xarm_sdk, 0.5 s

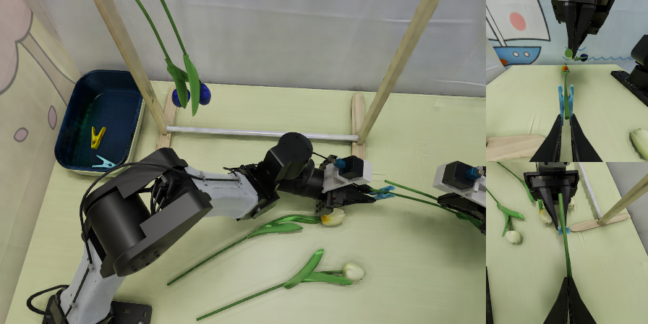R 244 -286 127, 22 53 -82, 96 -28 7, 3. L 263 -176 69, -8 -98 -20, -100 7 2, 14. Camera 60 -2 715, 36 9 -93, 10 -99 -6
right.set_servo_cartesian([244.2, -285.9, 127.4, 175.0, -34.8, 76.8])
right.set_gripper_position(29)
left.set_servo_cartesian([263.2, -175.9, 68.7, 174.0, -78.4, -88.4])
left.set_gripper_position(129)

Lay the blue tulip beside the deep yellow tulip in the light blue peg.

right.set_servo_cartesian([245.8, -270.7, 117.2, 176.5, -35.9, 75.2])
right.set_gripper_position(0)
left.set_servo_cartesian([263.2, -175.8, 68.7, 173.6, -78.3, -87.9])
left.set_gripper_position(72)
